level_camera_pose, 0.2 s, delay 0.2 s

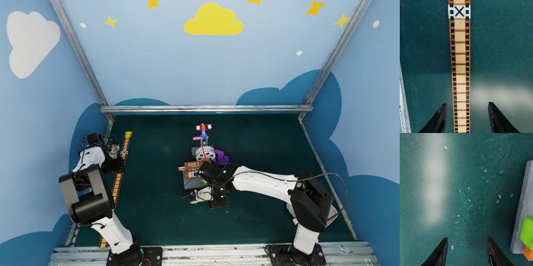R 64 839 307, -19 98 -3, -16 0 99, 50. L -372 841 456, 1 97 26, 100 -2 5, 52. Camera 906, 1 78 63, 100 -2 0
R516710327481598497484500599050 L407710364501597526600498505052

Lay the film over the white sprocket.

L405713364499598521600501503050
